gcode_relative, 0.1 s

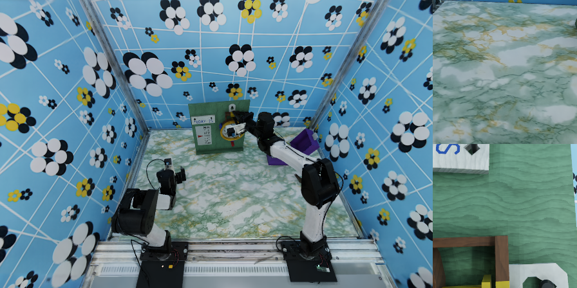R 536 -17 315, 76 64 -1, 2 0 100, 24. L 372 317 75, 91 16 -39, 16 -99 -2, 93. Camera -129 66 893, 64 1 -77, 0 -100 -2

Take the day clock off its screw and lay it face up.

T1 G91 G1 X0.2 Y0.0 Z-0.5 A0.0 B0.0 C0.0 S24.3
